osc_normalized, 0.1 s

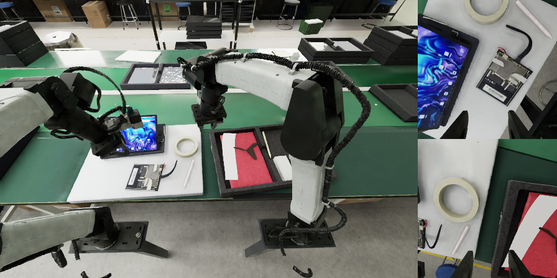R 314 -15 152, 8 10 -99, 25 -97 -8, 39. L 217 241 172, 18 -28 -94, -87 -49 -2, 43. Camera -85 -16 588, 62 -1 -78, -2 -100 0

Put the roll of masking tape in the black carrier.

[0.021, 0.066, -0.065, -0.018, 0.024, 0.018, 0.18, 0.024, 0.109, 0.065, -0.022, -0.014, 0.203, -0.11]
